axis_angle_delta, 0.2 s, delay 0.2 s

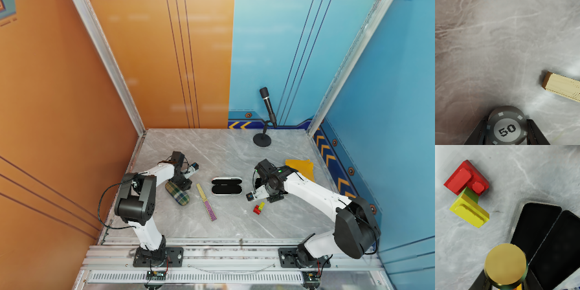R 246 -190 89, 22 -14 -96, 94 28 18, 27. L 331 228 14, 18 -18 -97, -71 -71 0, 38. Camera -133 54 880, 65 1 -76, 0 -100 0

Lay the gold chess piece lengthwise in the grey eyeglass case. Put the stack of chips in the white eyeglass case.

right position: 3.6 -1.2 0.4; rotation: 0.20 -0.34 -0.92 13.8; gripper: 2.1
left gripper: 3.1
